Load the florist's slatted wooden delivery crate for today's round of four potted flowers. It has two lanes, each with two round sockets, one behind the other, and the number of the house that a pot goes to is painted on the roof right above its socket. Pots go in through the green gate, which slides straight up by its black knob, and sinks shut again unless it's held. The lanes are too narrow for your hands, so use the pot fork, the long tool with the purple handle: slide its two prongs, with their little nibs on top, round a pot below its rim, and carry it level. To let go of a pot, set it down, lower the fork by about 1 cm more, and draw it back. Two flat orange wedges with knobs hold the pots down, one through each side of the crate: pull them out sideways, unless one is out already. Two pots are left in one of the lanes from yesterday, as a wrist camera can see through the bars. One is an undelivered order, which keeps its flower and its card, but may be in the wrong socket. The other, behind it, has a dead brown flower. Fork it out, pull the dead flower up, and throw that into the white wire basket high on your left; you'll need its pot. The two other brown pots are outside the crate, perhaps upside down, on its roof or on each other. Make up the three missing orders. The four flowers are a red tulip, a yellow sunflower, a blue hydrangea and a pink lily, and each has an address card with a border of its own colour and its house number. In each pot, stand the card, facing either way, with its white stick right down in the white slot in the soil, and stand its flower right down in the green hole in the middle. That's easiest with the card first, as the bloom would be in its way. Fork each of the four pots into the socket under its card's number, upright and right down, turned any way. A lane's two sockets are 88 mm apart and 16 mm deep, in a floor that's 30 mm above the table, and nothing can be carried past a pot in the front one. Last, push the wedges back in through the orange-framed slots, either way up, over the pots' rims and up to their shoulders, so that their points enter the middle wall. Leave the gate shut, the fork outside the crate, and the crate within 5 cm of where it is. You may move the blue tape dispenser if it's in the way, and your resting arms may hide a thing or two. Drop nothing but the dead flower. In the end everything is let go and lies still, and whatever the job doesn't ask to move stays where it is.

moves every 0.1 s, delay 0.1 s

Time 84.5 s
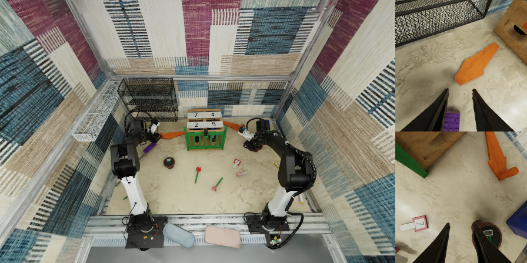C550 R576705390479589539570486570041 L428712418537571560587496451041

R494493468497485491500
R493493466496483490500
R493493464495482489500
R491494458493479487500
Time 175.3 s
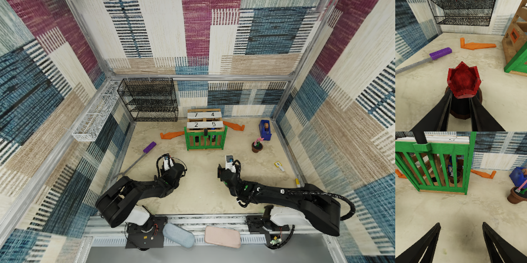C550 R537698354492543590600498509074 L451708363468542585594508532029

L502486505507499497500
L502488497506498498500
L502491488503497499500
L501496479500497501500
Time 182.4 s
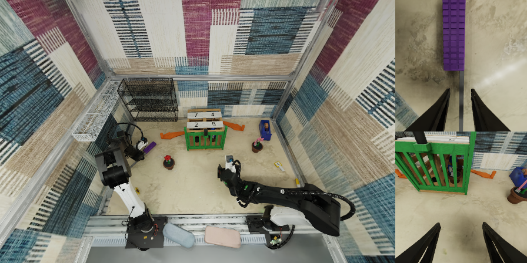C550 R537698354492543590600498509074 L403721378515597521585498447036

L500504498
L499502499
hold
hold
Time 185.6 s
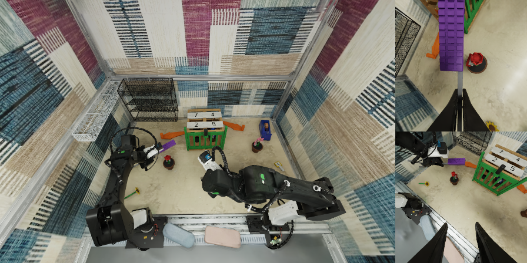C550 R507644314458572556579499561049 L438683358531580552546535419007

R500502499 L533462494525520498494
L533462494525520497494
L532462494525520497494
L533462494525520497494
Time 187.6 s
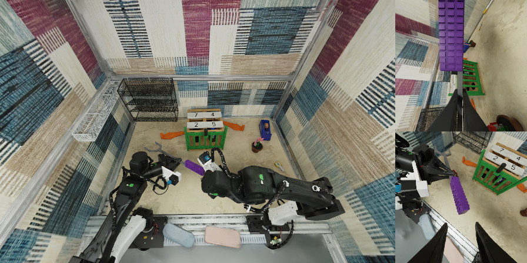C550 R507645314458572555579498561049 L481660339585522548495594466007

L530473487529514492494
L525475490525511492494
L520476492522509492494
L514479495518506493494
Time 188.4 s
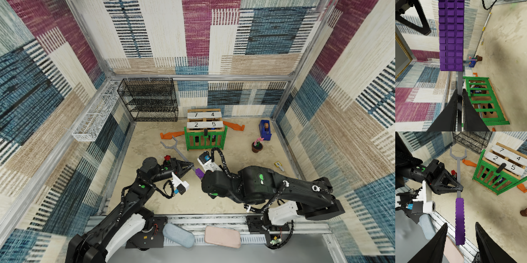C550 R507645314458572555579498561049 L494660334594508533495599489007

L506486497510502495494
L506488497509502495494
L503486498508501495494
L501484499508500495494
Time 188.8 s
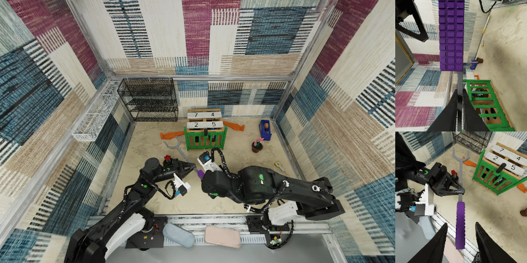C550 R507645314458572555579498561049 L496662333595507530495599491007

L499482499508499495494
L499483499507499495494
L499484499507499495494
L499484499506499495494
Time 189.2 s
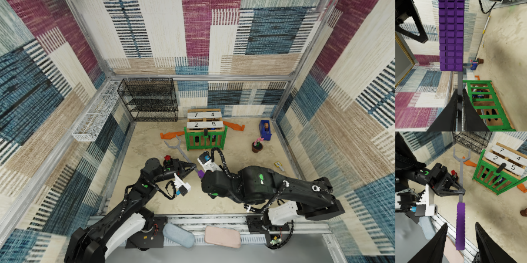C550 R507645314458572555579498561049 L496661333595506530496600493007

L499486499506499496494
L499488499504500497494
L499492499502500498494
L499496500
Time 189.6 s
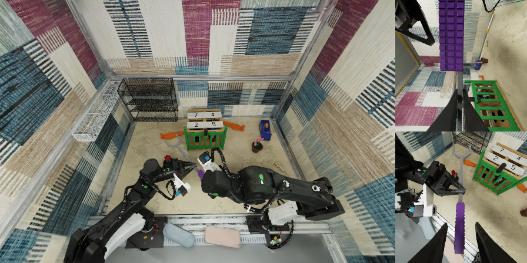C550 R507645314458572555579498561049 L496658333595501530499600498007

hold
hold
hold
hold
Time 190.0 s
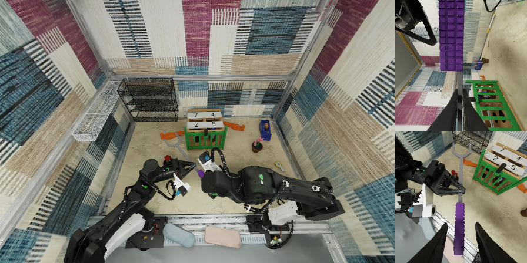C550 R507645314458572555579499561049 L496657333595501530500600498007

R494507504499501501500
R488513507498501502500
R489513506
R489513507
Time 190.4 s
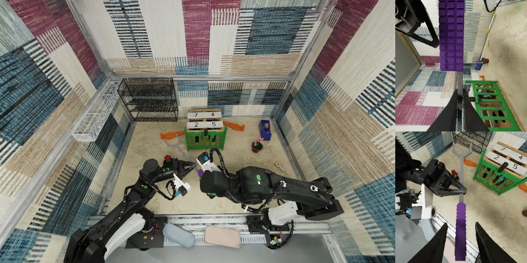C550 R505648315459573555580499560049 L496657333595501530500600498007

R489512507
R489513507
R491510506499500501500
R492507505
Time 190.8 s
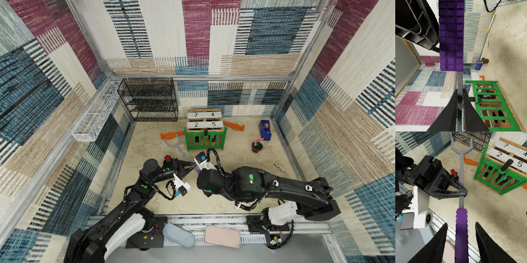C550 R503652318458572555580500560049 L496658333595501530499600498007

R494508505500500500500
R495510505
R496511505499499498500
R496511506
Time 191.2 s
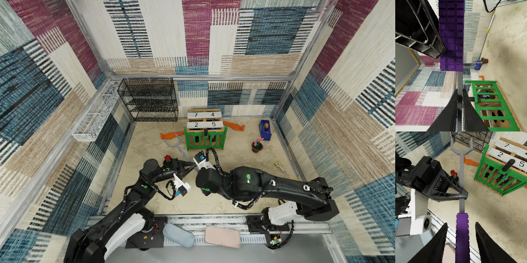C550 R502653319458572555580501559049 L496658333595502530499600497007

R496509504
R496507502
R496505500
R497505500
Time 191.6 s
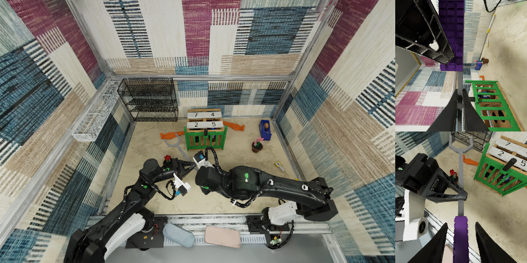C550 R502654320458572555580501560049 L496657333595501530499600498007

R498505500
R498505501
R498505501
R499504500
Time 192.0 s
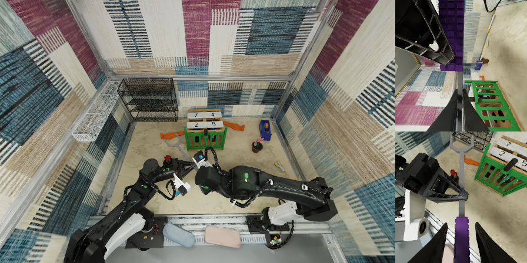C550 R501655320458573554580501560049 L496657333595501530499600498007

R499503500
hold
hold
hold
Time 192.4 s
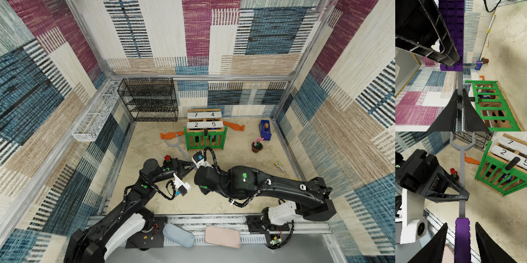C550 R501656320459573554580500560049 L496657333595501530499600498007

R500500500501501500460
R501499500500501500460
R501500500500501500471
R500500500500500500480
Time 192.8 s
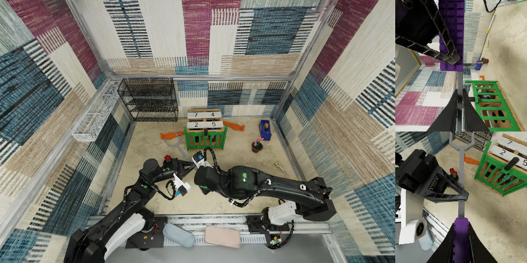C550 R501656320459573554580500560021 L496657333595501530499600498007

R500500499500500500480
R499500499500500500480
R499499499
R500499500
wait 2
L501500500500500500534
L501500500500500500534
L500501500500500500524
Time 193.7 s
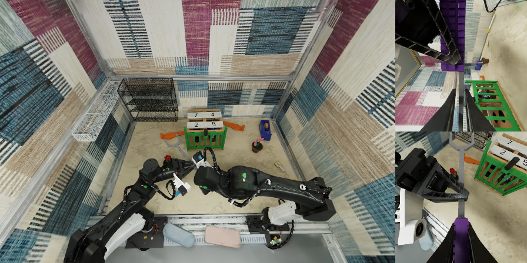C550 R501657320460574554580499560021 L496656333595501530500600498039

R501495500 L500504501
R501494500 L500505501
R501494500 L500505500
R501494501 L493508494498502501500
R501494501 L487510488496504501500
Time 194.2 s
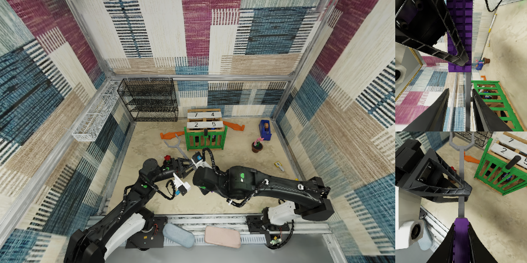C550 R501657320461574554580499560021 L496656333595500530500600499039

R501494500 L480510486496504501500
R501495500 L480512485495504502500
R501496500 L483513487495504502500
R501497500 L486514489494504502500
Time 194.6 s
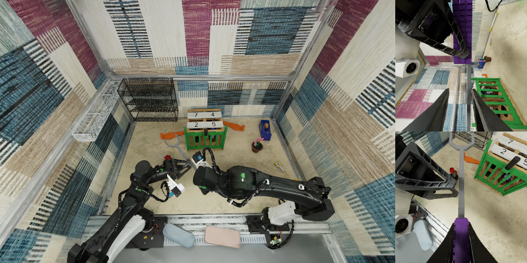C550 R501656320460574554580500560021 L488653330595498531502600503039

L492516491494504502500
L494516494493503502500
L494516495493502502500
L492514496494501502500
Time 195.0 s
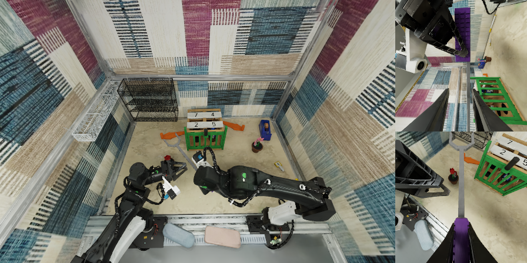C550 R501656320459573554580500560021 L485653329595498530501600503039

L492513497495500501500
L492514497495501501500
L494514497495501501500
L496513497494501501500
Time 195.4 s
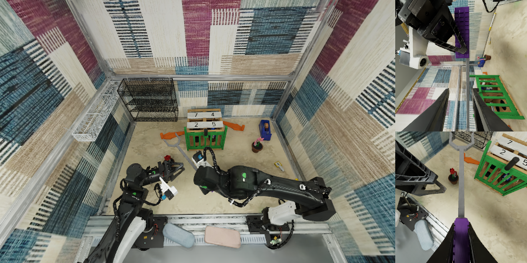C550 R501656320459573554580500560021 L482654329595498532501600504039

L500512497494502501500
L500513498494502501500
L500512499494501501500
L500512499494501501500
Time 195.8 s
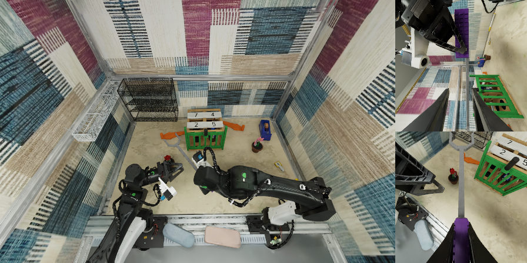C550 R501656320459573554580500560021 L482654328595498531501600503039

L500511499495501501500
L500508500496501501500
L500504500
hold
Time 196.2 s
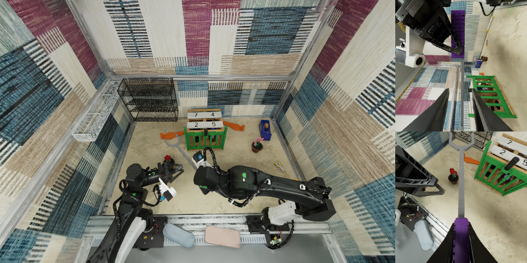C550 R501656320459573554580500560021 L482656328595500530500600499039

hold
hold
hold
R500510500501495502490 L501498507497497497500
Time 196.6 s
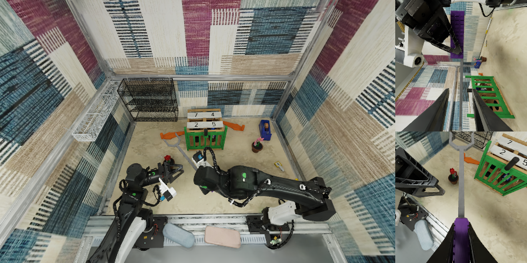C550 R501656320459573554580500560021 L482657328595501530500600498039

R500519500502490505490 L503497514492494495500
R505532499502487504490 L504498518489492493500
R507538499501486503490 L504498520487491492500
R504539498501486503490 L503498520487491492500
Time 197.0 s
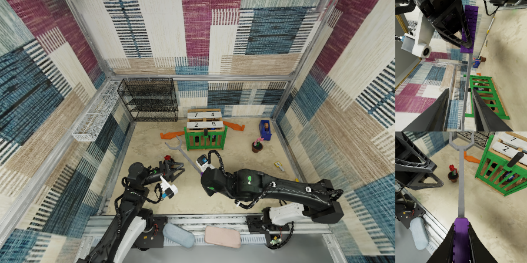C550 R507664321455572553576500565021 L483658331594501533504599487039

R499529497501488503490 L502496516491492494500
R499529497501487504490 L502496516491492494500
R500530497501486504490 L503496516490492493500
R506539498501485503490 L503496519489491492500
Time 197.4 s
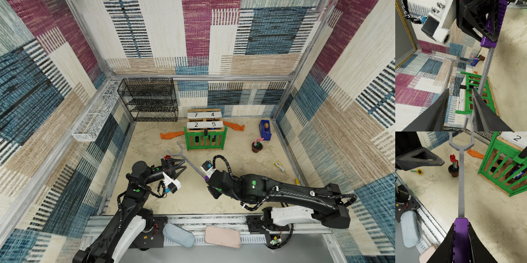C550 R511674321450572549570500571021 L484659335592501539509596475039

R501530497501487503490 L502495515492493493500
R499529497501486503490 L502493516492492493500
R499530497502485504490 L503492516491492493500
R504539498502484504490 L504493518490492492500
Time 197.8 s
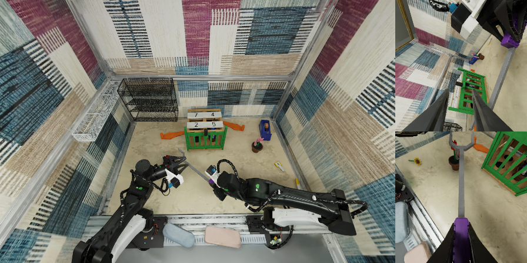C550 R515685321446571545564499577021 L486661339590503544515592463039

R501530496501487503490 L502490515493493493500
R500528497501487503490 L502486515495493493505
R499527498501488504490 L503483515495493492505
R506537500501488502490 L504481517494492491500
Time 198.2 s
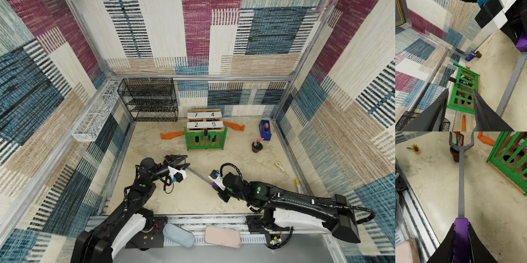C550 R520695322443571541558499582021 L487665344588507548520585451044

R505533498500489501490 L503481515495493492500
R505531498500490501490 L503482518493492491500
R506530499500491502490 L504483521491491490500
R507528499500492502490 L505484519492492491500
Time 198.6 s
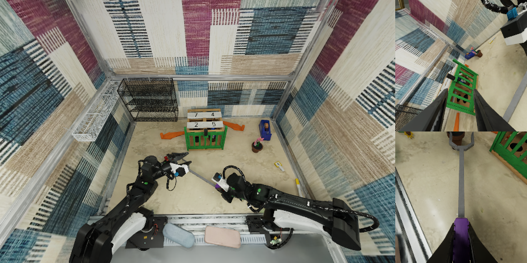C550 R525707323444573539555498583021 L488666348585509552527577442044

R502519496499493502490 L505484522490491490500
R494506495500492503490 L505483524488489489500
R491500495500493504490 L507484528485488488500
R493502495500494503490 L507486529483488487500
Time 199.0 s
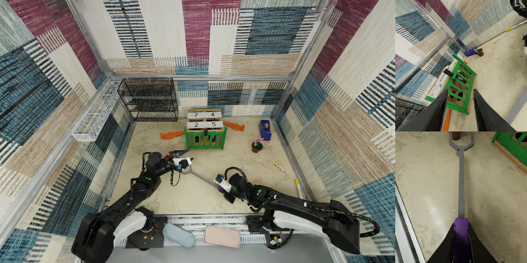C550 R527711323444574537553497585021 L491666354581513557536565433044

R495503495499495503490 L507489529481487487500
R495503495499496503490 L506491529480487488500
R497504496499496502490 L507492528480487488505
R499505496 L507492528480487488505
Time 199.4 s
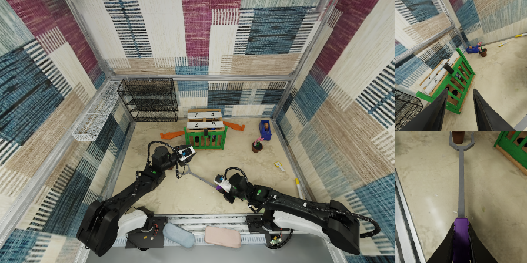C550 R526710323441573536551499586021 L494667363576520562549546426046

R499503498 L507494527480487488500
R500502499 L507494527479487488500
L507494527479487488500
L508494527479488488500
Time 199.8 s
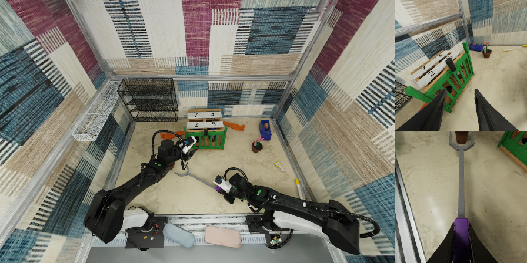C550 R526711322440572534549499587021 L496669370571528565560524424048

R501502500 L509492527482489488500
L508491525485490490500
L507490520489491491500
L508490515494494494500
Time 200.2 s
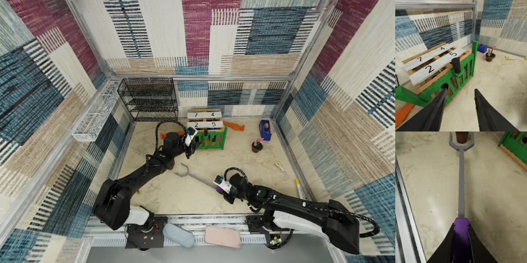C550 R526711322440573534549499587021 L498669378567535565569504427048

L509492512497496495500
L510492512499497497500
L509491511501498497500
L509489511502498497500
